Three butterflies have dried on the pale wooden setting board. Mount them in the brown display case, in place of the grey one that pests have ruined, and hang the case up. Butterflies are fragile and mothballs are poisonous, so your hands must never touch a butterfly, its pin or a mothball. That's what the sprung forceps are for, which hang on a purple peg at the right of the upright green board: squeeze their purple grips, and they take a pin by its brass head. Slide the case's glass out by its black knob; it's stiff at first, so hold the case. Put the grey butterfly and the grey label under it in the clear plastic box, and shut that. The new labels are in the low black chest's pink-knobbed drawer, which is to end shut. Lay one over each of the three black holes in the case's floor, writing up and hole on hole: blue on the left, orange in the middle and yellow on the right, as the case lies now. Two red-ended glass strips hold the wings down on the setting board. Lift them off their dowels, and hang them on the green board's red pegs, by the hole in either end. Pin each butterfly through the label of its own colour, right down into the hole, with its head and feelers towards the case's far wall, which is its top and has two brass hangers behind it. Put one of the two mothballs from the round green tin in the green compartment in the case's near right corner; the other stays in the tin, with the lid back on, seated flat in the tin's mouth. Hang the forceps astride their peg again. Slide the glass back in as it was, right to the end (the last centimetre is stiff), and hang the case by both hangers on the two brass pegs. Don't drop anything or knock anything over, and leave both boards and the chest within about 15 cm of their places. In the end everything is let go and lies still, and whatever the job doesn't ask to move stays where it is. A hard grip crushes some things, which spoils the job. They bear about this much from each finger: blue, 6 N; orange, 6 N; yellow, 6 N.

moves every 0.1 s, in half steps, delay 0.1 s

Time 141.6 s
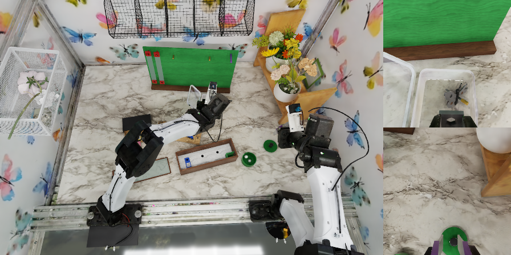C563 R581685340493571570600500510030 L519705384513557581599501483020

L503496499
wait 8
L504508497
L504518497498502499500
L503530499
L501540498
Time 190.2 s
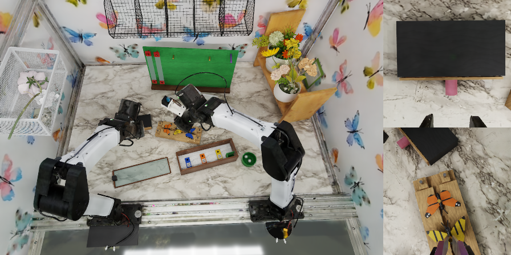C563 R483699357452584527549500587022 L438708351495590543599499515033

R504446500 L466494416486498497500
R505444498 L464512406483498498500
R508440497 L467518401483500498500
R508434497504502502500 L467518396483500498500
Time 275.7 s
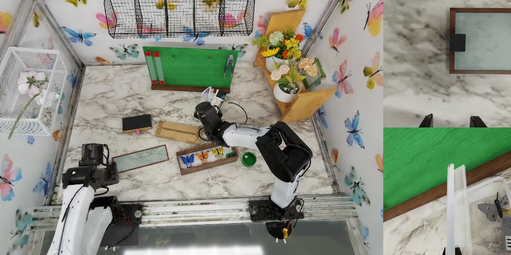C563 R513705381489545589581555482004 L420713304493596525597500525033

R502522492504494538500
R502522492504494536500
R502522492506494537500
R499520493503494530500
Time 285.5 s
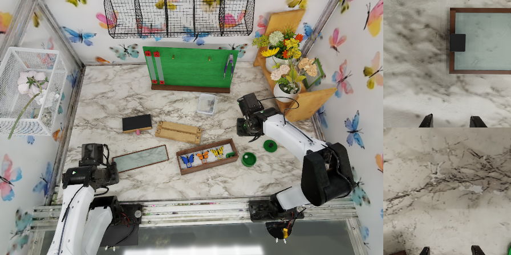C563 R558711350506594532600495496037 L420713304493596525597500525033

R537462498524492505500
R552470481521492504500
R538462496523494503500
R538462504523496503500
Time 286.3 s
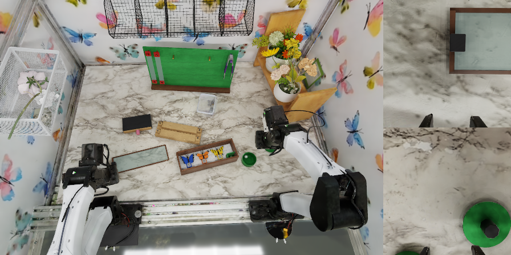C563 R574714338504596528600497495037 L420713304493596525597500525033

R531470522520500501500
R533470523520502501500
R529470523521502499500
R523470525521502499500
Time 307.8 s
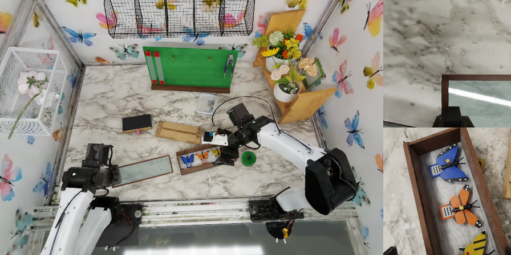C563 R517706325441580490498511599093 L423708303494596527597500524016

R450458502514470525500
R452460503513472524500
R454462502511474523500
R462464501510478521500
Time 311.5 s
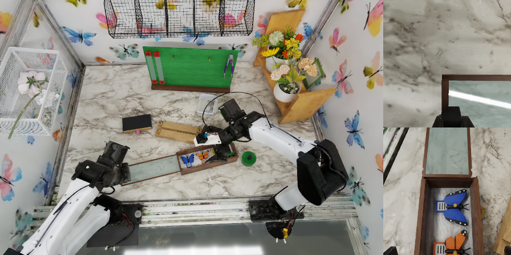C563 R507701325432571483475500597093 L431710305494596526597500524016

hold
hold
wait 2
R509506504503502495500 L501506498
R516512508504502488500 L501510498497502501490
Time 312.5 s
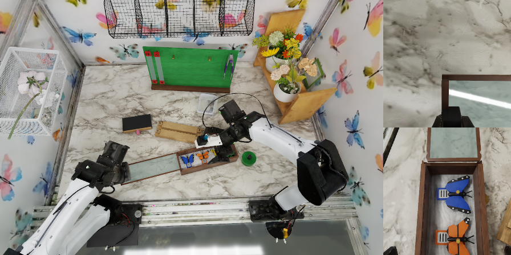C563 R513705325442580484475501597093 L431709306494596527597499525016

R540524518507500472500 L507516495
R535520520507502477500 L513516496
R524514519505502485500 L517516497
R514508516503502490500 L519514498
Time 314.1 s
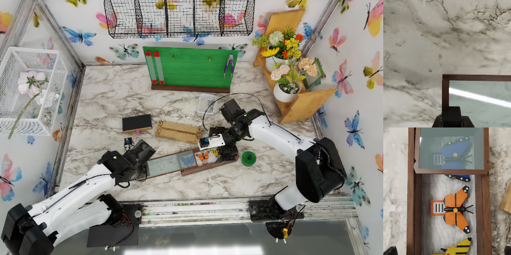C563 R518708327452587488475500597093 L447711309496596527597498524016

L510508498
L508506497
L504506497
L497508496
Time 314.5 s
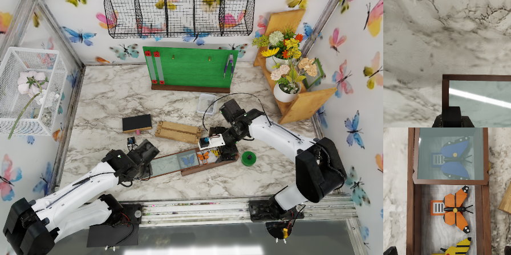C563 R518708327452587488475500597093 L450711310496596526597498524016

L494508495
L494508495
L494508495
L494508495
L491506496
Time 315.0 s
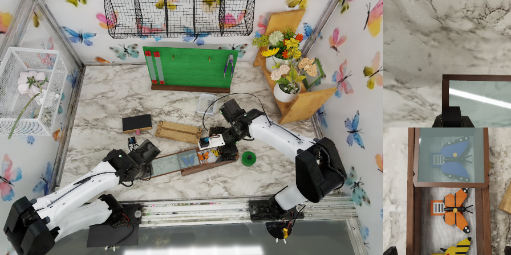C563 R518708327452587488475500597093 L450711310496596526597498524016

L491506496
L492506494
L492506494
L492506494
L492506494
L492506494
R499512497 L492506494
R499524497500496500500 L492504494
R499536497 L492504494
R500546496 L494504495
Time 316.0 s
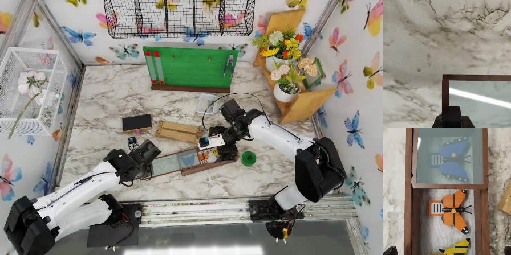C563 R517710328452587488474499597094 L450711310496596527597498524016

R502538492 L493504496
R501534494 L493504496
R500530496 L493504496
R500532496 L496504496
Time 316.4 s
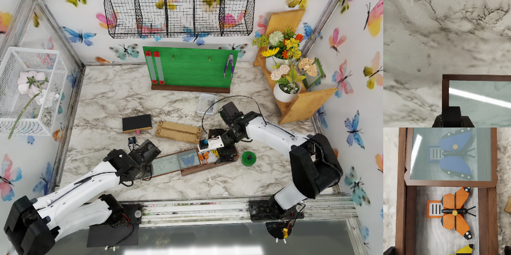C563 R518714328452587488474500597094 L450711310496596527597498524016

R501530494 L496504496
R501528494 L496504496
R502528492 L495504497
R502528492 L496504496
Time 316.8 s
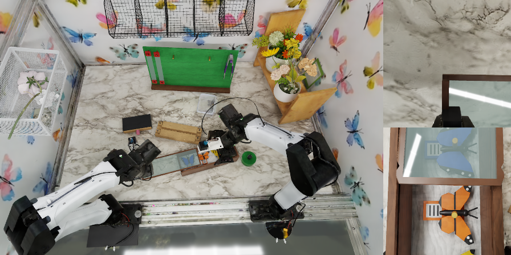C563 R517717328452587487474500597094 L450711310496596527597498524016

R502526492 L496504496
R502520492 L496504496
R502514492 L496504496
R502512492 L496504496
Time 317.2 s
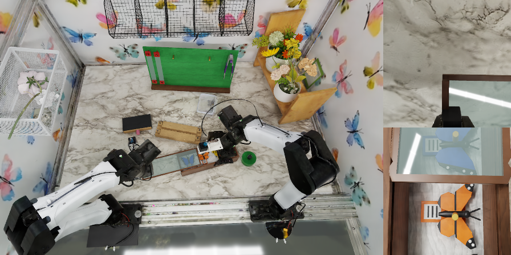C563 R517719328452587488474500597094 L450711310496596527597498524016

R502512492 L496504496
R502512492 L496504496
R504510493 L496504496
R503506495 L496504496
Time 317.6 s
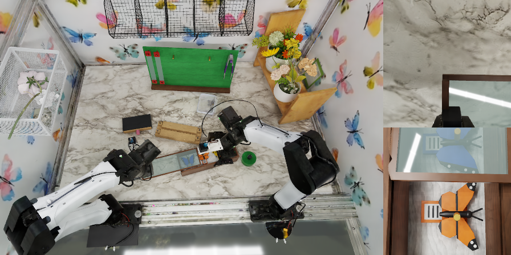C563 R518720328452587487474499596094 L450711310496596527597498524016

R502502496 L495502497
L495502497
L496502496
L496502496
L496502496
L495502497
R499500497500500500481 L496502496
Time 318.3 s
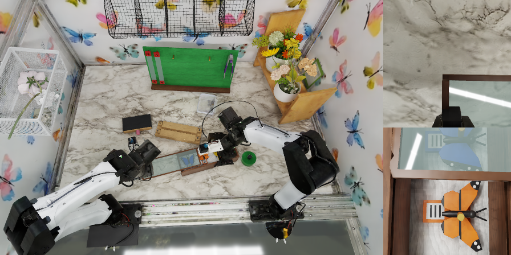C563 R518721327452587487473499596094 L450711310496596527597498524016

R499500497500500500481 L497502496
R500502500500502500489 L497502496
R499504502500502500492 L496502496
R499504502500502500492 L510500498
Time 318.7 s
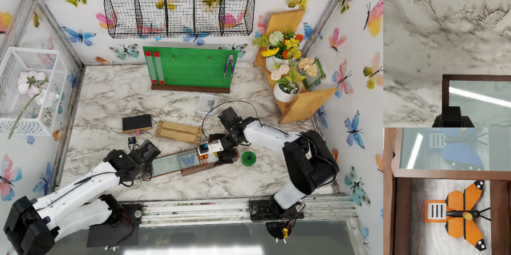C563 R518721327452587487473500596084 L450711310496596527597498524016

R500504500500500500492 L524500501
R500504500 L547498505500498500490
R500504500 L569498510497496496490
R500504500 L588498513497496492490
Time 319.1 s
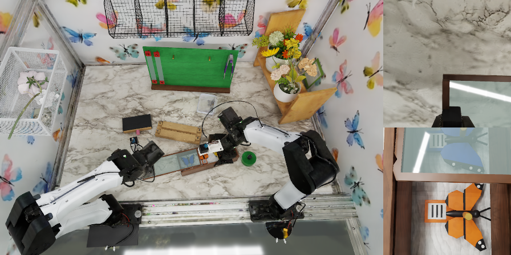C563 R518721327452587487473500596084 L453711311488595527597506524017

R500504500 L602494515498496486490
R500504500 L606492517501496480514
R501504498 L607492518501498476500
R500504500 L608492521503498472500
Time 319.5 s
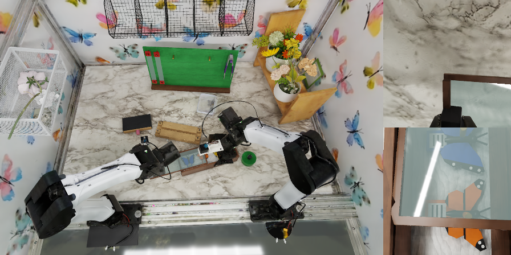C563 R518721327452587487473500596084 L459714309479595522596516522029

R500504500 L616474536509492464490
R500504500 L622470543513490462490
R500504500 L621472540512492463493
R500504500 L623474539512492463500
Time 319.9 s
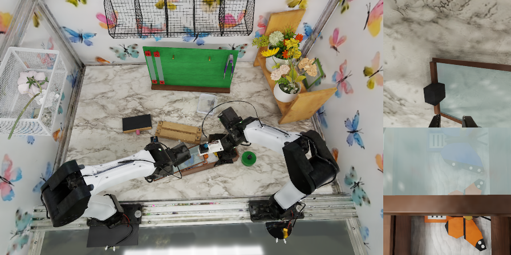C563 R518721327452587487473500596084 L466714311480595522596515522020

R500504500 L626474539511492461500
R500504500 L630472540512492459500
R500504500 L630472540511492456500
R500504500 L629470542513494451500
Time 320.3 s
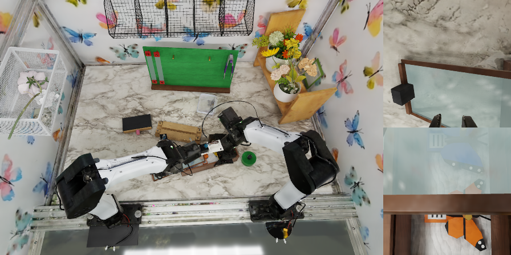C563 R518721327452587487473500596084 L475714314482596523597513522020

R500504500 L625468540514494449500
R500504500 L614468537513494451500
R500504500 L622468539514494449500
R500504500 L625468540515496447500
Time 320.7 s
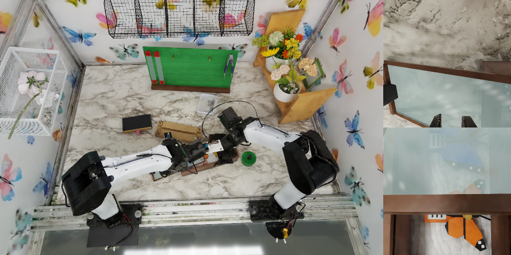C563 R518721327452587487473500596084 L477714315483596523597512523019

R500504500 L629468542516496445500
R500504500 L635468543515496443500
R500504500 L639468545516496441500
R500504500 L639468545517496439500
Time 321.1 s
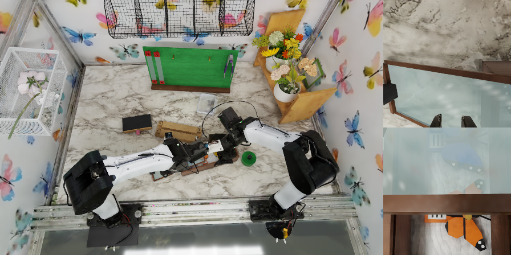C563 R518721327452587487473500596084 L478714315482596523597513523019

R500504500 L639468545517496439500
R500504500 L639468545517496439500
R500504500 L637468544517496439500
R500504500 L637468544517496439500
R500504500 L637468544517496439500
R500504500 L637468544517496439500
R500504500 L637468544517496439500
R500504500 L639468545517496439500
R500504500 L639468545517496439500
R500504500 L637468544517496439500
R502504501 L637468544517496439500
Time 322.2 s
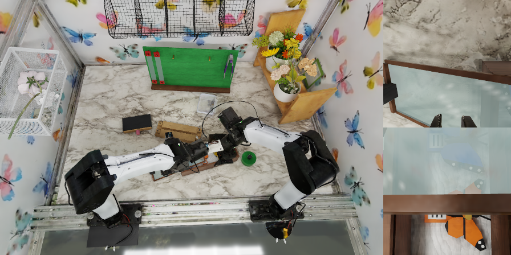C563 R518721327452587487473500596084 L477714315480595522596515523019

R500504500 L637468544518496437500
R500500500 L500500500500500500500
hold
L504500500
L526494511504498488500
L542488519507498481500
L546488519508498479500
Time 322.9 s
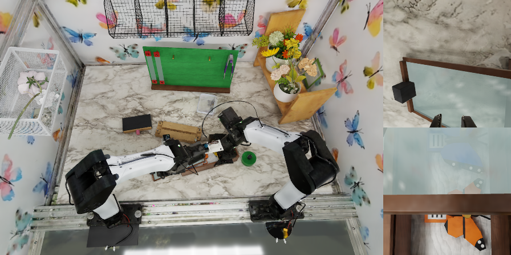C563 R518721327452587487473500596084 L473715313474595520595522521019

L548488520509498478500
L546488519509496478500
L543488517508496479500
L534490513505496485500
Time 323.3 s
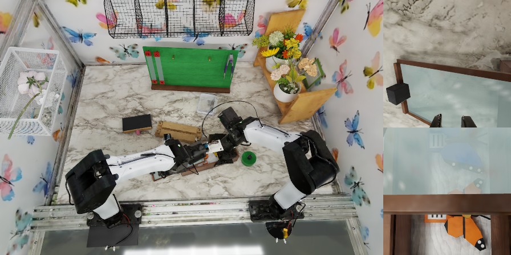C563 R518721327452587487473500596084 L476715314478595522596517522019

L521494506503498490500
L513498502501498494500
L505500498
L505500498
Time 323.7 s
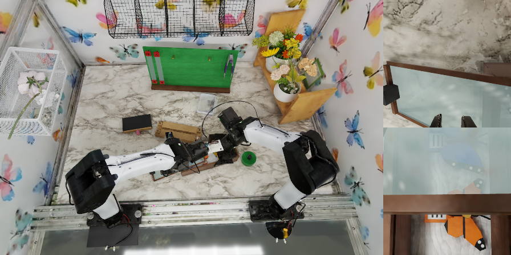C563 R518721327452587487473500596084 L477714315480595523596514523019

L500490500
L493478501
L489466499
L484456496
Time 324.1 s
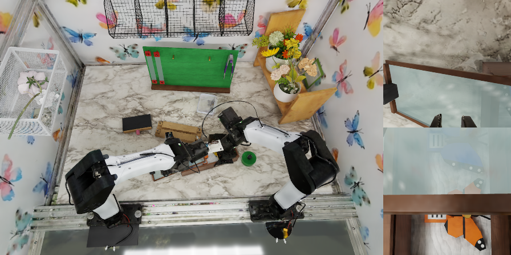C563 R518721327452587487473500596084 L479713315483596523597512523019

L472462493503500495514
L460476491504500491514
L444494487505500485508
L434512485508500479500
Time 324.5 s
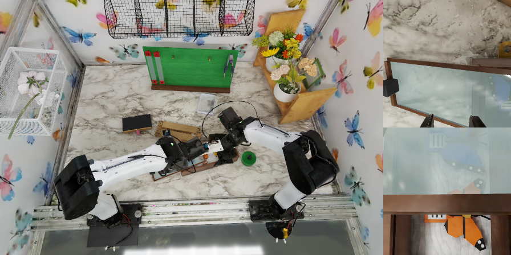C563 R518721327452587487473500596084 L476708314491596526597503525032

L438518485510502476500
L449518490512504472500
L458516495514504471500
L460516495513504473500
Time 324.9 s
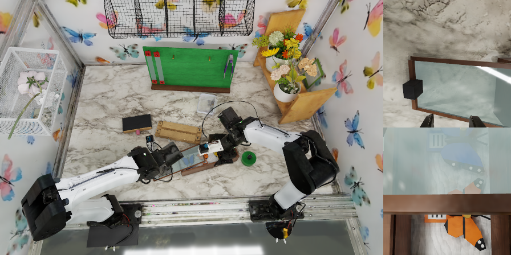C563 R518721327452587487473500596084 L466710312505595531596487526032

L462516496513504473500
L466516496512506477500
L475514496510506485500
L481512497508508488500
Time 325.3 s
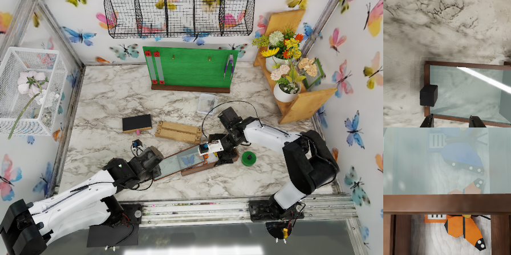C563 R518721327452587487473500596084 L460712311518591537592471526032

L483512498507506490500
L477514497507506490500
L478514496506506492500
L486512497504506496500
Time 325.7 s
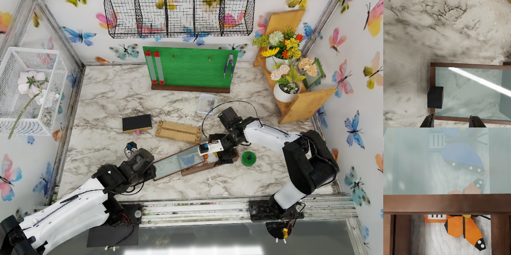C563 R518721327452587487473500596084 L457712310525588540589463525032

L487514496504506497500
L487514496504506496500
L482516496504504496500
L487510498504504497500
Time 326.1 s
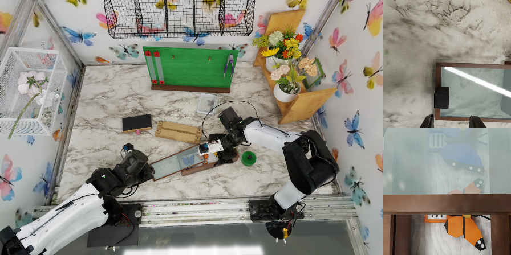C563 R518721327452587487473500596084 L456713310529586542588459525032

L494510499502506501500
L496510498501506503500
L495512497500506504500
L494512499502504505500
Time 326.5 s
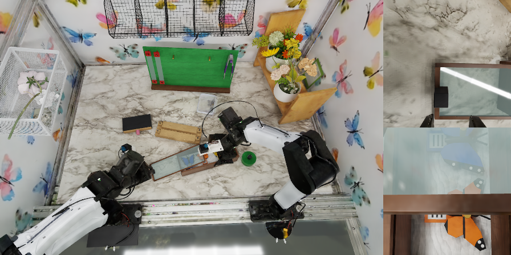C563 R518721327452587487473500596084 L456712310531585542587456523032

L494512499
L495510502
L496506503
L498502504
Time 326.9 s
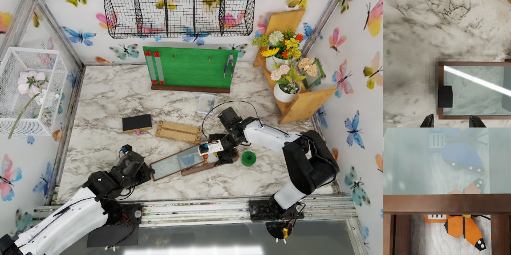C563 R518721327452587487473500596084 L456714309531585542588458521032

L496500503
hold
hold
hold
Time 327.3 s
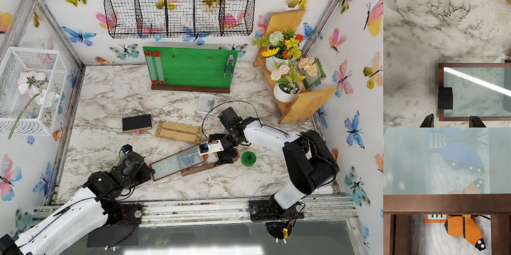C563 R518721327452587487473500596084 L455714310530585543588458521032

hold
hold
L502510501
L504520502499498502500
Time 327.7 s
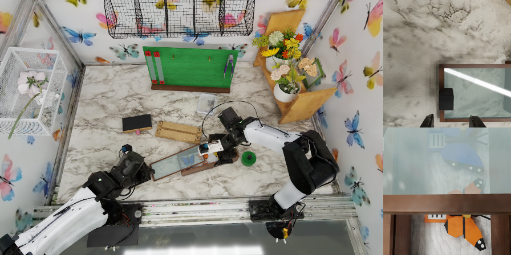C563 R518721327452587487473500596084 L455714310530585543588458521032

L505526503500498504500
L509526504
L512520508
L513514511
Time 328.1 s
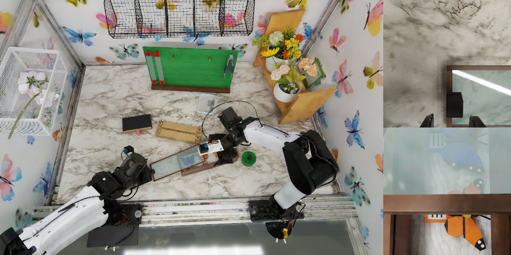C563 R518721327452587487473500596084 L455719310527587542590462522032

L512508508
L513506506
L513510506
L509510504
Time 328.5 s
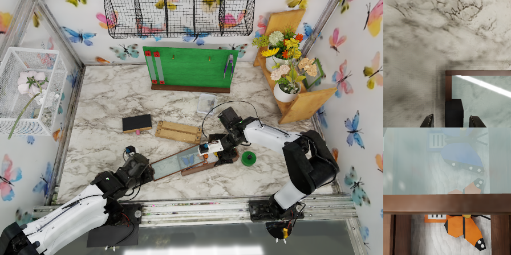C563 R518721327452587487473500596084 L456721311527586543590461522032

L510512503
L512510504
L510508503
L508504502
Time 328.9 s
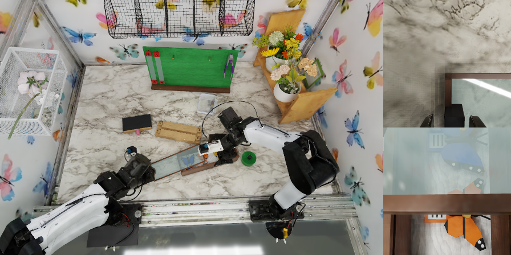C563 R518721327452587487473500596084 L457722311527586543590462522032

L506500501
L504498500
hold
hold
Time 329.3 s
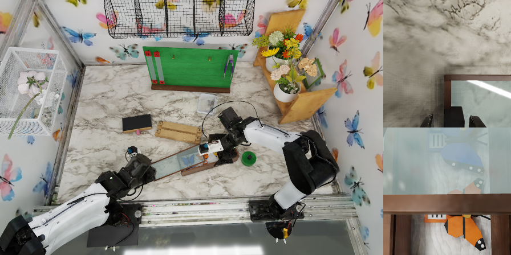C563 R518721327452587487473500596084 L457722311527586543590461522032

hold
L503500499498498499474
L502500501500498500474
L494496499497498501487
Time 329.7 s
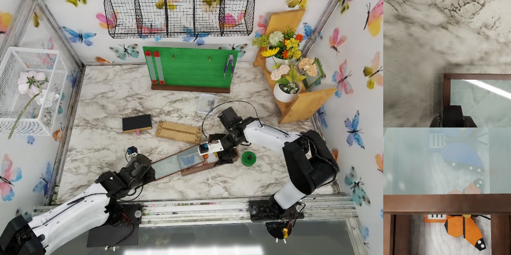C563 R518721327452587487473500596084 L457722311527586543589461523016

L487490496494500504491
L479486492489500504491
L475484487485502508491
L477482484485504508490
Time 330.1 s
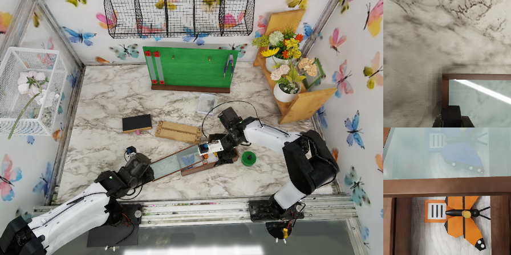C563 R518721327452587487473500596084 L455722311524588540589464526016

L479478483486508506490
L475472483489508508490
L468468484490508511490
L462460483493508514490
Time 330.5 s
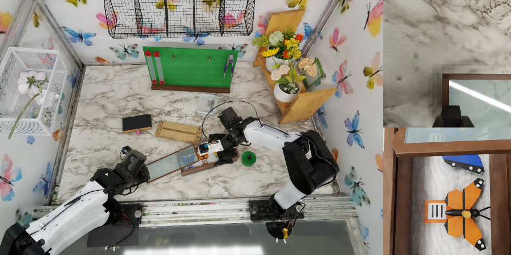C563 R518721327452587487473500596084 L449720308518592534591472529016

L458458481495508515490
R501500503500500500514 L454456479494508517490
R499500502500500500511 L450458479494508517490
R500486500500500500509 L455464482494506517490
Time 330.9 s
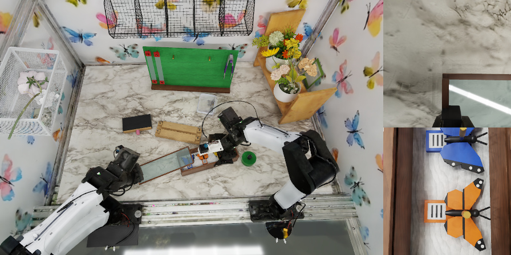C563 R518722327453587486473501596093 L442715306511594531593480530016

R500462500 L463468484496508513490
R498438499 L468474484496508513490
R494416499 L466474487498508513490
R479404498502500514500 L457472487497506514490
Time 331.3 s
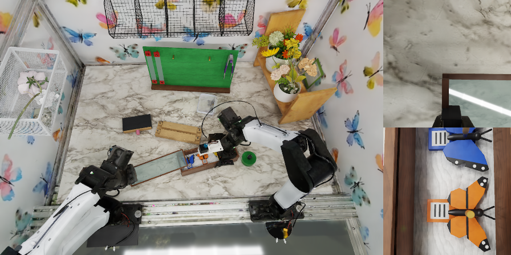C563 R518719327453587485474502596093 L437713304505596528595486529016

R472408493499500524500 L454472486497506514490
R474432485496500522500 L463474488498506513490
R470438483495498524500 L470476489499510511490
R468440484496498525500 L476478490499510511490
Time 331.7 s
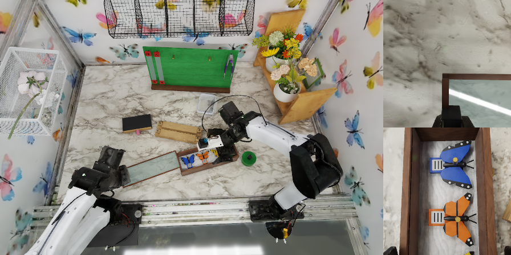C563 R515711327447583485474502597094 L431711302499596528595492530016

R467440486498498526500 L477478493500508509490
R468440488499498524500 L480478495501508507490
R469444491502496523500 L484478496500506504490
R472450493504496520500 L487478498501506503490
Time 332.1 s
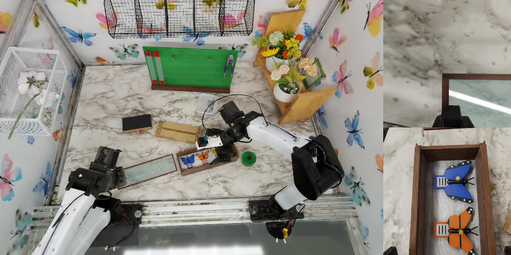C563 R512708325441579482475504597094 L427711301495596526596497529016

R474450494504496520500 L489478499503506504490
R474450494504498520500 L487478498502506505490
R473448496504498520500 L486478497502504505490
R476450495504498518500 L487478498
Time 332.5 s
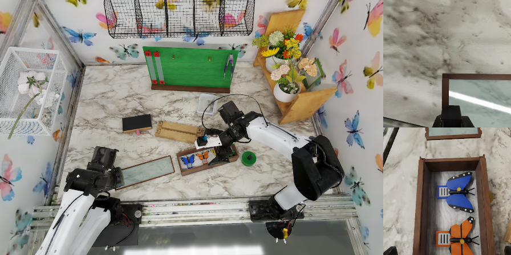C563 R510706325437575480475504597094 L425710300492596525596500528016

R481454497505498516500 L493480501
R486458497506498514500 L497482501
R487460498507498513500 L501482503503506499490
R490462497508498511500 L501482503
